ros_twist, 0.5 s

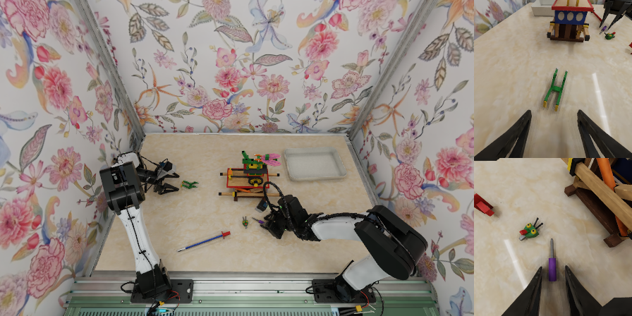R 240 -57 16, 34 58 -74, 86 -51 0, 30. L 417 324 37, 11 -84 -53, -99 -13 0, 66. Camera -137 60 876, 64 -1 -77, 0 -100 1

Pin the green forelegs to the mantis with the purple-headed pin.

right_twist: {linear: {x: 0.000, y: 0.000, z: 0.000}, angular: {x: 0.00, y: 0.00, z: 0.00}}
right_gripper: {position: 0.030}
left_twist: {linear: {x: 0.003, y: -0.058, z: -0.031}, angular: {x: 0.00, y: 0.00, z: 0.00}}
left_gripper: {position: 0.067}
